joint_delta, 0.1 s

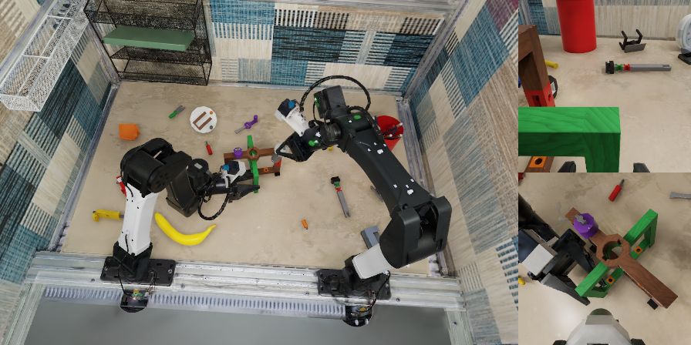R joints 22 85 79 -52 -32 -20, 303 -83 233, 20 65 -73, 81 -53 -26, 36. L joints -31 123 30 84 46 8, 279 -6 69, 21 -97 -10, -98 -21 0, 34. Camera -184 -28 946, 49 1 -87, 6 -100 2

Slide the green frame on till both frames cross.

R500500500500500500464 L503506501509513500501
